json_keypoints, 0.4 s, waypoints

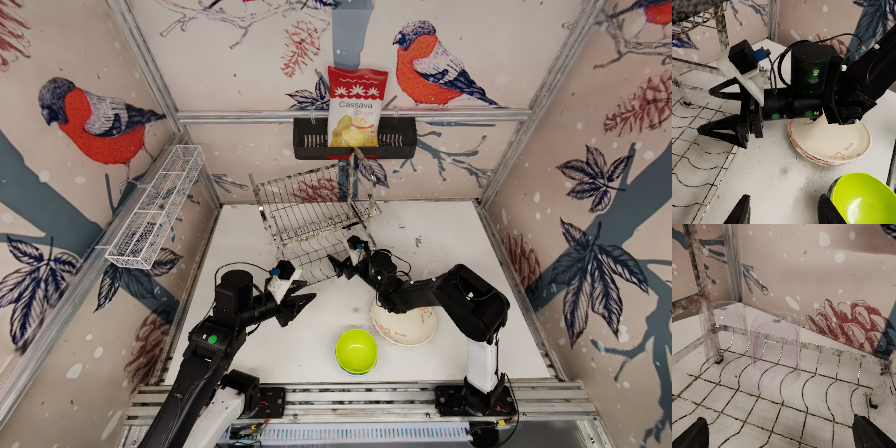R 405 48 146, 75 65 -12, 65 -76 4, 84. L 202 136 265, 51 -79 -35, -82 -57 10, 38. Camera -111 62 898, 64 0 -77, -1 -100 -1
{"right": {"points": [314.2, -29.7, 160.5, 370.8, 86.9, 144.3, 438.6, 8.6, 148.3]}, "left": {"points": [141.2, 230.6, 307.1, 178.2, 119.4, 268.1, 225.8, 152.6, 262.4]}}

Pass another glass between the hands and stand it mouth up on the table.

{"right": {"points": [417.0, 63.0, 123.8, 473.0, 179.5, 103.6, 540.7, 100.4, 103.4]}, "left": {"points": [141.2, 230.6, 307.3, 178.4, 119.5, 268.2, 225.6, 152.5, 262.3]}}
